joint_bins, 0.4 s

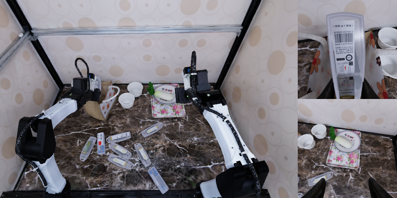R joints 10 81 86 -46 1 0, 393 -236 303, 74 12 -66, 17 -99 1, 71. L joints -8 107 79 -10 1 2, 528 236 165, 78 -11 -61, -15 -99 -1, 40. Camera -137 -69 882, 65 0 -76, -1 -100 0

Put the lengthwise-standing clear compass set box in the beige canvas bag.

128 128 128 128 128 128 194 127 128 128 128 126 127 163
